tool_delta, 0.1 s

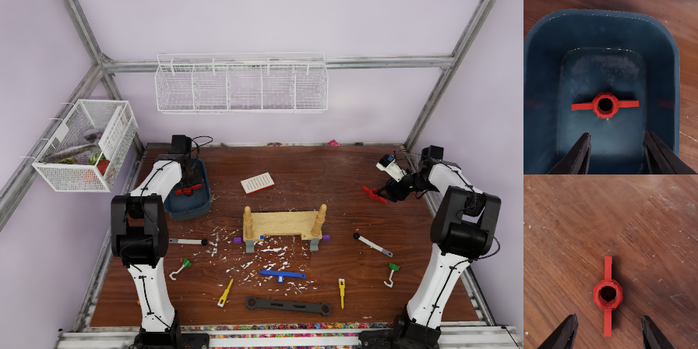R 434 818 598, -40 82 40, 72 1 70, 55. L -260 796 617, -11 88 46, 95 -5 32, 51. Camera 886, 0 78 63, 100 0 0

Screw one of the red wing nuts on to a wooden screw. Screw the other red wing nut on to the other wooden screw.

R500500500500500500501 L502490505506504498501
